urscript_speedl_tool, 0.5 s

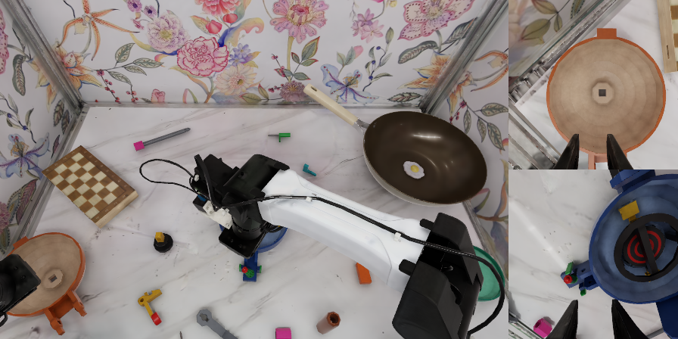R -6 591 242, -2 100 8, 51 -6 86, 33. L -419 570 144, -30 89 33, 69 -4 72, 27. Camera 696, 1 81 58, 100 -1 0

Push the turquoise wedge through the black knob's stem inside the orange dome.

speedl(in_tool([0.021, 0.076, -0.005, -0.08, 0.04, 0.42]), a=5) # right
rq_move(164) # right
speedl(in_tool([-0.008, -0.103, 0.014, 0.04, 0.09, -0.10]), a=5) # left
rq_move(179) # left
